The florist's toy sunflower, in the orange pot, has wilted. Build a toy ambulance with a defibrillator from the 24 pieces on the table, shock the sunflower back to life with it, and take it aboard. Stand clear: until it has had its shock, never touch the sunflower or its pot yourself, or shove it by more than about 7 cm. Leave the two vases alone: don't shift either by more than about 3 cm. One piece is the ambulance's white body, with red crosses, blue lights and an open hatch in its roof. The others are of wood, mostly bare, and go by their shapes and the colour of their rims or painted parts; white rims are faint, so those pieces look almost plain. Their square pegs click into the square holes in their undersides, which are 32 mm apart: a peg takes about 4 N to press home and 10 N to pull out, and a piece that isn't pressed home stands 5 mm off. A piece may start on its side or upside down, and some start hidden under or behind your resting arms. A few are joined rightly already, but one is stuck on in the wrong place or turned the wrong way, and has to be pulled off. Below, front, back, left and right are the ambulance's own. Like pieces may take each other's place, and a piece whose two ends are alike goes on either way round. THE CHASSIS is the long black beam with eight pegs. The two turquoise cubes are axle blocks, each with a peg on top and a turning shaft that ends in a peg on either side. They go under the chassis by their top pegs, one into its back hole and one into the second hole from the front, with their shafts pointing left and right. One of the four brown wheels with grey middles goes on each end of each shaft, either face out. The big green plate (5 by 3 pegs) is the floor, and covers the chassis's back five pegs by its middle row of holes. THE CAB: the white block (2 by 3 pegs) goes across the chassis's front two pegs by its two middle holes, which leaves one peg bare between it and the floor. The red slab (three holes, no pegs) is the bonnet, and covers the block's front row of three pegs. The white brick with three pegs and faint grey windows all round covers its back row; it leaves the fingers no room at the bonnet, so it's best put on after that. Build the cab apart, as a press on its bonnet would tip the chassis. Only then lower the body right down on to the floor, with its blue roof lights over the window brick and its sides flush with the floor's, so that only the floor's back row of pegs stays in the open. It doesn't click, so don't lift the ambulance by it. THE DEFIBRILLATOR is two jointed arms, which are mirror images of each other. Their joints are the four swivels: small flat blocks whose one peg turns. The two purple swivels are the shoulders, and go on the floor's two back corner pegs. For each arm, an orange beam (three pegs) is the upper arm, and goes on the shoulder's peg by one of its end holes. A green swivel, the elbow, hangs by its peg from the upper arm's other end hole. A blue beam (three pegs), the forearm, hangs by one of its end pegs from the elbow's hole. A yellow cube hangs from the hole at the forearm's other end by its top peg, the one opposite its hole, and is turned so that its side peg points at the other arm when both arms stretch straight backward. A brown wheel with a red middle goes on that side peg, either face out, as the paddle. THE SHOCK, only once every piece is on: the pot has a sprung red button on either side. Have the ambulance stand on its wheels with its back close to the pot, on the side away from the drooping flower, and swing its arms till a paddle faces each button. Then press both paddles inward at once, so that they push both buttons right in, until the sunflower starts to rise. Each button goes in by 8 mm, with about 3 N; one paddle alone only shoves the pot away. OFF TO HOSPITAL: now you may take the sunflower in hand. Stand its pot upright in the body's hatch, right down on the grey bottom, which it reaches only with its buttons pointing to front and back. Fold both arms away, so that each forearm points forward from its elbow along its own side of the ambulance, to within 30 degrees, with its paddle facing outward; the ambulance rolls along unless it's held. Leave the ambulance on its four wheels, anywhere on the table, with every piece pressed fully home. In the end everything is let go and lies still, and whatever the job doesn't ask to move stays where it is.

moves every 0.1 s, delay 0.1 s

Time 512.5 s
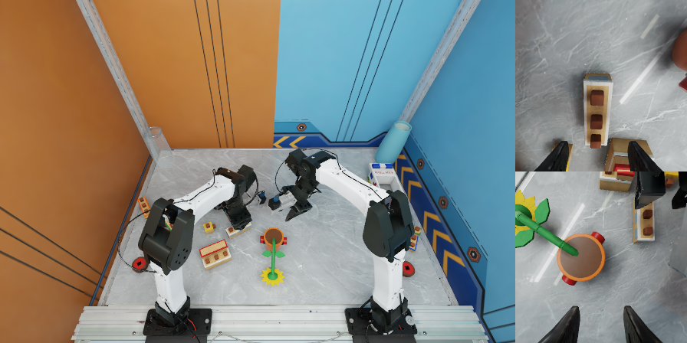C550 R520687359457588478449496586042 L481702360501600502550501413056

R505496496 L496506493496500502500
R505495496 L497505494497500502500
R505495497 L498503496
R505495496 L499501498
R505495496
